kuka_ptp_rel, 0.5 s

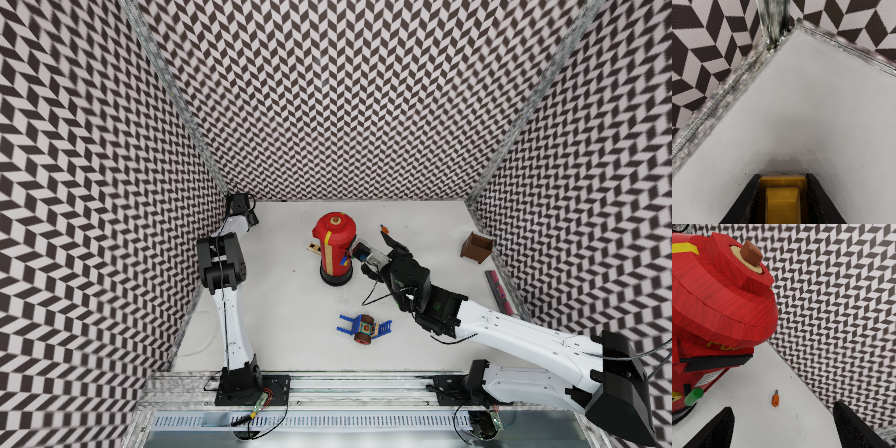R joints 55 74 51 9 38 -37, 312 -37 269, 94 28 -21, 34 -62 70, 71. L joints 12 143 112 -17 -14 -16, 604 481 19, 57 38 -73, 55 -83 0, 32. Camera -44 66 797, 63 1 -78, 0 -100 -1

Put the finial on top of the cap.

R: GRIP(72.0)
L: PTP_REL {A1 -0.51, A2 -1.21, A3 4.79, A4 -8.65, A5 0.15, A6 0.26}
L: GRIP(0.0)
